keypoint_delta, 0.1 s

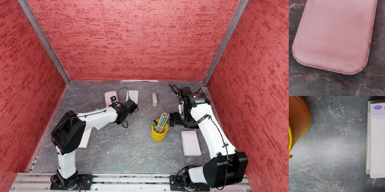R 199 680 346, -2 100 5, 100 2 -7, 93. L -169 797 496, -33 74 59, 88 2 47, 92. Camera 882, 1 78 63, 100 -1 0

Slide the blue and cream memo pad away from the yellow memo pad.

R434493476507503520508499475 L469503451454492509477494461
